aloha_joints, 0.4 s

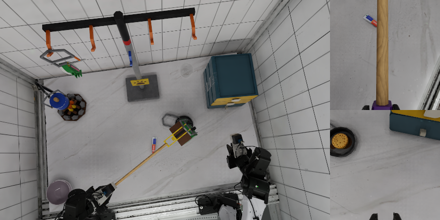R joints -26 59 52 -49 -23 -29, 268 -363 192, 63 12 -77, 18 -98 -1, 17. L joints -21 46 50 -58 24 30, 170 164 211, 34 -58 -74, -86 -50 -1, 20. Camera 283 -74 1164, 19 -3 -98, -14 -99 0
[-0.372, 0.799, 0.865, -1.012, 0.422, 0.525, 0.21, -0.454, 1.038, 0.915, -0.850, -0.397, -0.499, 0.18]

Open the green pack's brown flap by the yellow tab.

[-0.125, 0.836, 0.651, -0.935, 0.793, 0.944, 0.10, -0.454, 1.038, 0.915, -0.850, -0.397, -0.499, 0.18]
